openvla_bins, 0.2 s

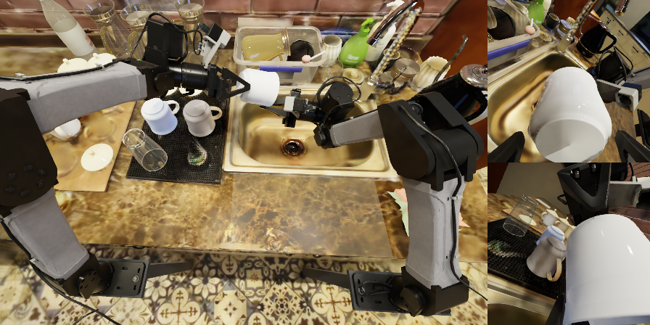R 59 -162 569, -99 -13 0, 13 -97 -19, 8. L -13 -205 521, 93 -1 38, 34 47 -82, 91. Camera 734, -2 -43 -90

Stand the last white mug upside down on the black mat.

128 128 128 127 128 128 0 135 129 131 128 128 128 255
